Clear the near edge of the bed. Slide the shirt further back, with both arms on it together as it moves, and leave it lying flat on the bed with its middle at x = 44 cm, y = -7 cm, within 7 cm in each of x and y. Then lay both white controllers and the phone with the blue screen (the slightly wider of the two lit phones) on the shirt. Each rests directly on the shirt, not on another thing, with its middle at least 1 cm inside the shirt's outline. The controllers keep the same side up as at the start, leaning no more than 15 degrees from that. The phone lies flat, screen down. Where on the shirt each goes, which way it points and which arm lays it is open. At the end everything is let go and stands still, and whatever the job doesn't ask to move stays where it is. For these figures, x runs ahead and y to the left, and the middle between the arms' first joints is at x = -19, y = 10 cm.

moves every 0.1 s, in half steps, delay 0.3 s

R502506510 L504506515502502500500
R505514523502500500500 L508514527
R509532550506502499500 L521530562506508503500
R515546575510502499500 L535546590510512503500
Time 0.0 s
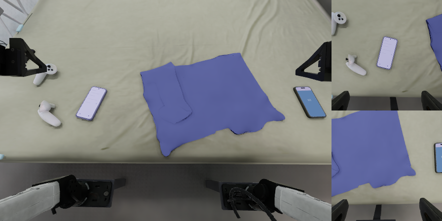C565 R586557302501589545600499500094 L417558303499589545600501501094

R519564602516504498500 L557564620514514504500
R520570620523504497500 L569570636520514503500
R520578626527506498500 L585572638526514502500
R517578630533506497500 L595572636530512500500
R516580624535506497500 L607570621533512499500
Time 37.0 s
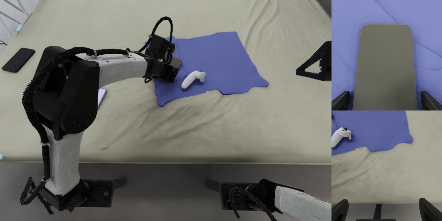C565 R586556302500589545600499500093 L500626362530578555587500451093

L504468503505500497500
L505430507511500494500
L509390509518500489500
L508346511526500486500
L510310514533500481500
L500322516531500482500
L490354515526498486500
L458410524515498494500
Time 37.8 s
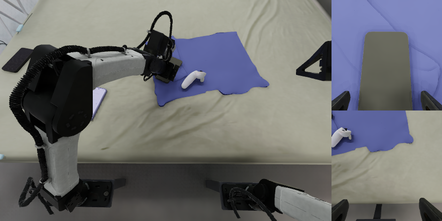C565 R586556302500589545600499500093 L500618362532575558587500451093

L426448535508496501500
L383466549503494507500
L360470556501496508500
L351476553499498508500
L350484544495502507500
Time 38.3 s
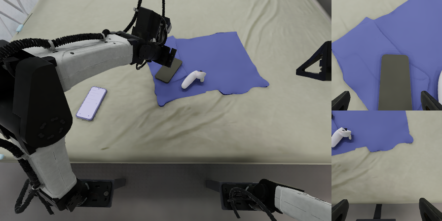C565 R586556302500589545600499500093 L496602366533567566589502454093

L352496530493504507500
L355508521489506506500
L357522511487506506500
L356528505485506504500
L354530492486506502492
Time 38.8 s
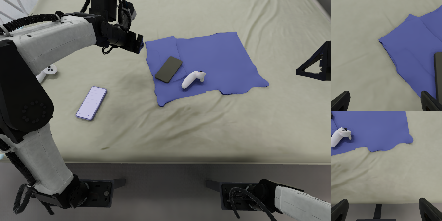C565 R586556302500589545600499500093 L459597378521570568593507464093

L354526486486506502492
L354522476488506500489
L356518473490506499493
L360518461491506495490
L361518457491506493493
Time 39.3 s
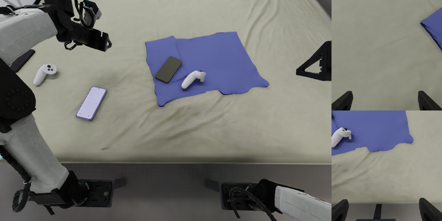C565 R586556302500589545600499500093 L424599379514576564595509469084

L364518447491506493490
L369518440493506491493
L375516431494506489495
L378514425496506487500
L383512418498506488500
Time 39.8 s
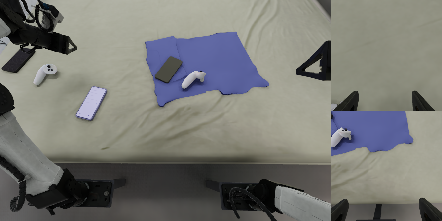C565 R586556302501589545600499500093 L389599371510578561596508474068

L388510410498506486500
L400516408500504486500
L410522412502504486500
L440536426502506484500
L462546444504508484500
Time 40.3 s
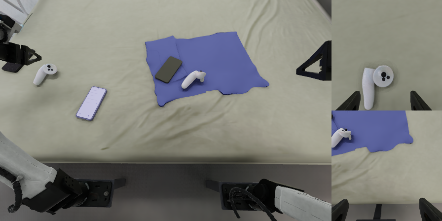C565 R586556302501589545600499500093 L358599354507579560598506481066

L490548472504510486500
L510550487504512488500
L522546499504512488500
L522538503504510488500
L517526509505508491500
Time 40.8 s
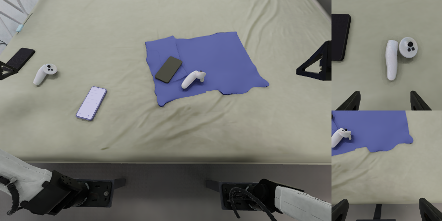C565 R586556302501589545600499500093 L342602340507579561599504484066

L517524511505506491500
L517524509505506491500
L515524508505506491500
L513520506503506492500
L509514505503504494500
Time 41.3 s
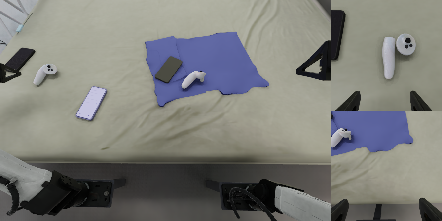C565 R586556302501589545600499500093 L343605340509579561598502482066

L506506503
hold
hold
hold
hold
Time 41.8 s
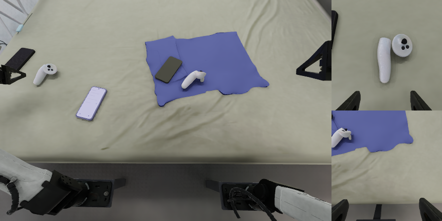C565 R586556302501589545600499500093 L345608340514577562598499480066

L499512504
L501522510
L502548525498502502500
L505572537
L508580542
L508576540
L501560533
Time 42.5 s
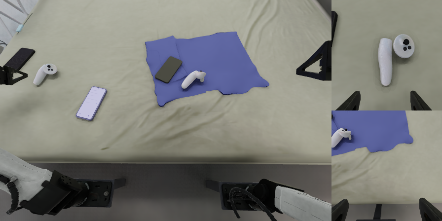C565 R586556302501589545600499500093 L344611342514577562598499479066

L496548528
L493536521500494502500
L494528515498494502500
L495518509498494502500
L495508507498494502500
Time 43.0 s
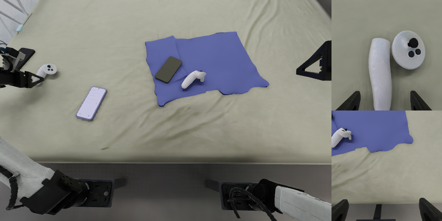C565 R586556302501589545600499500093 L347625348517577562597499476066

L495502505498494502500
L497502504496494499500
L499504504496494499500
L500504502496494499500
L498502502496494499500
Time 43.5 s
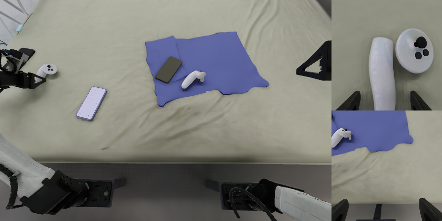C565 R586556302501589545600499500093 L346627350516576562597500475066

L496502501
L496502499
L496500499
hold
hold
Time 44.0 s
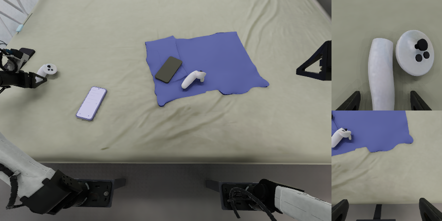C565 R586556302501589545600499500093 L347627350516577562597498477065

hold
L498496502502500502460
L500496502502500502460
L500498502502500502462
L500496502502502500477
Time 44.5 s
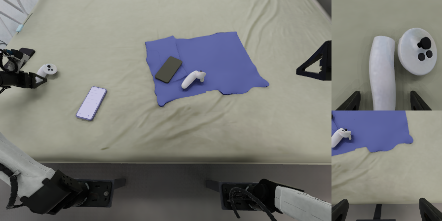C565 R586556302501589545600499500093 L346628350515578561598498479056

L500496502502502500478
L500496502502502500478
L500484502504502503490
L497472504505502505490
L495440507509500509490
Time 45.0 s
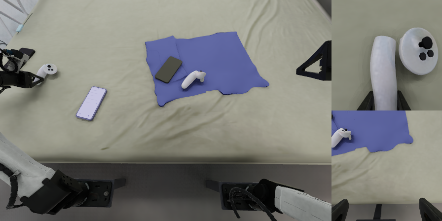C565 R586556302501589545600499500093 L346628350514578561598499479030

L493408509514502514490
L490368511519502519490
L488326512526502526490
L494308513528502526490
L500312512528502526490
L520356525521502519490
L541400536514504512490
L576436562507504505490
L601450582504504501490
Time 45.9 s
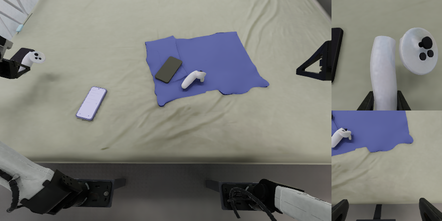C565 R586556302501589545600499500093 L345609352507573568597511479030

L623452595502502498490
L631454600502500498490
L631458596502498498490
L630470590500494498490
L632488576499492496490
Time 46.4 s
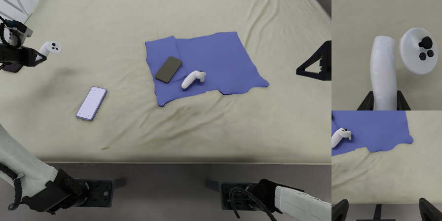C565 R586556302501589545600499500093 L365606365511574566596510473030

L635498569497492495490
L639494561499492496490
L639486561503490496490
L644478554505490497490
L644474552507490497490
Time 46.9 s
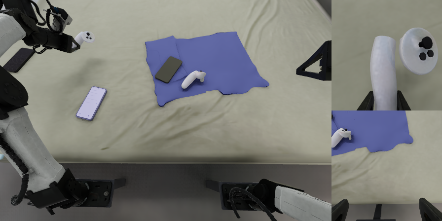C565 R586556302501589545600499500093 L399606381516577562594506468030

L647474544507490497490
L648476536509490497490
L650478524507490497490
L651478518509488495490
L646476514509488495490
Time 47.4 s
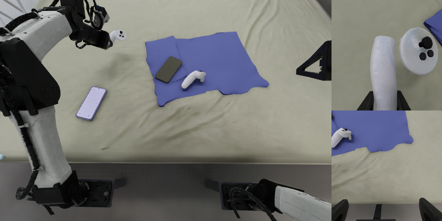C565 R586556302501589545600499500093 L434609388519579559594503466030

L641478507509488495490
L616492509511488496490
L594510510509488497490
L552532520507486497490
L524546532508486499490
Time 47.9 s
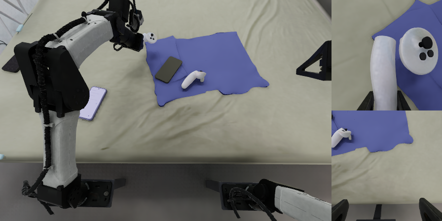C565 R586556302501589545600499500093 L470611387522579557593500463030

L496538540510486499490
L488522543514488498490
L490498541517490496490
L487502532514492500490
L486500526512492500490
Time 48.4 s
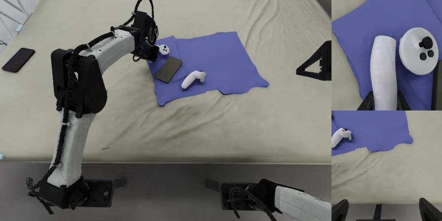C565 R586556302501589545600499500093 L482624384521582553594499465030

L485500522510492501490
L483498518508492501490
L483498516506494501490
L483498516506494501490
L483498516506494501490
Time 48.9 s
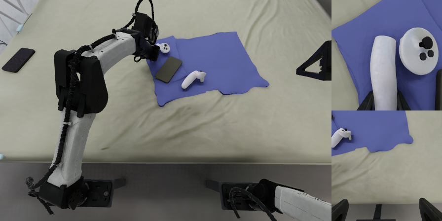C565 R586556302501589545600499500093 L483625387522579557594498466030

L483498516506494501490
L486498514504494501490
L488498510
L493498505
L495496503
hold
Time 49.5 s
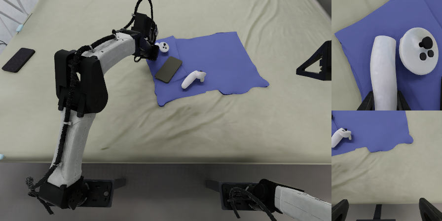C565 R586556302501589545600499500093 L482625388521578559595500468030

hold
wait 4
L500496500
L500496498
hold
L500496498
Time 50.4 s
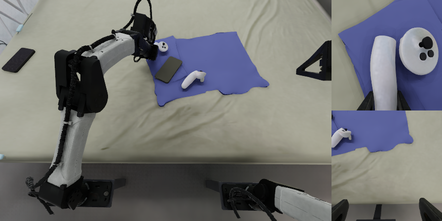C565 R586556302501589545600499500093 L481625389520578559595500469030

L500496498500502500531
L500496498500502500531
L502496498500502500524
L502496498
L502498498
L502496498
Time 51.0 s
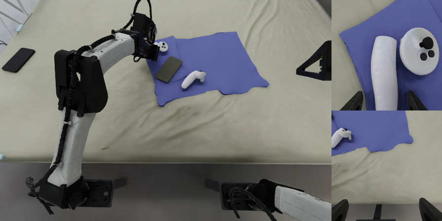C565 R586556302501589545600499500093 L480625389520578559595500469059

L504482499502502500500
L504468501506502499500
L505430505511502496500
L505394507517502494500
L507350507526502492500
L505308507532500491500
L506308499532502491500
L505332491527502492500
L511380467515504496500
L516420446506506499500
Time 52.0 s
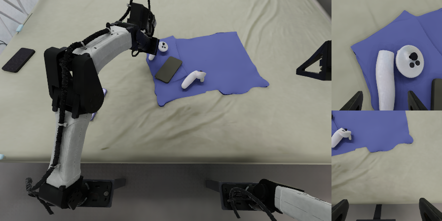C565 R586556302501589545600499500093 L481611390522572565595500469059

L521442414498510502500
L529442389493512503500
L535432372496514501509
L535428362498516502509
L522440354496516501513
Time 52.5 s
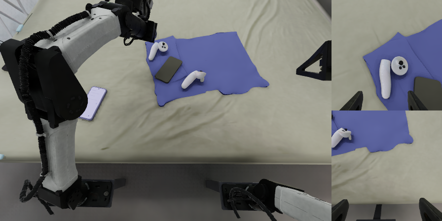C565 R586556302501589545600499500093 L480594386524567570595500469059

L512454354495514503509
L504474363493512503514
L503488373491512505509
L501498401493510505513
L498504421493508505509
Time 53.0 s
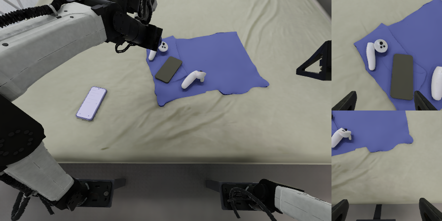C565 R586556302501589545600499500093 L485582360529569566592500460078

L498506447493506503505
L498508461495504503500
L500506470
L502506470
L502500472
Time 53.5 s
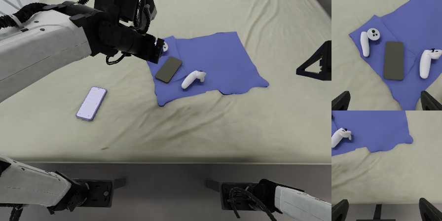C565 R586556302501589545600499500093 L485580347531571564590500456093

L502500472
L501498478
L500498486
L499502494
L498508498
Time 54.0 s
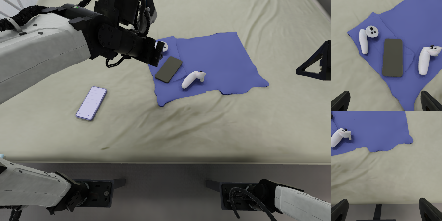C565 R586556302501589545600499500093 L485580344531571563589500455093

L498508498
L500504500
hold
hold
hold
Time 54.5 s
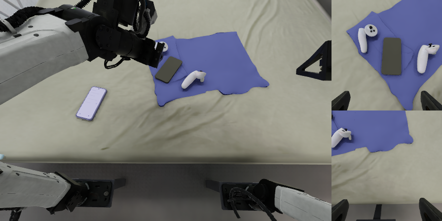C565 R586556302501589545600499500093 L485580343532572562589500455093

hold
hold
hold
hold
hold
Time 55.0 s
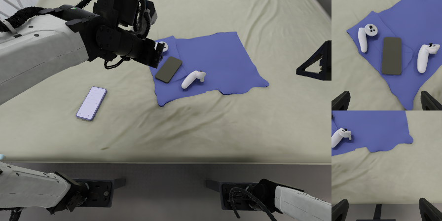C565 R586556302501589545600499500093 L485580343531572562589500455093

hold
hold
hold
hold
hold
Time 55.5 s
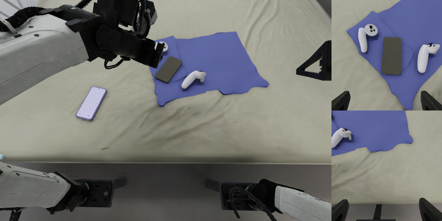C565 R586556302501589545600499500093 L485580343531572562589500455093

done
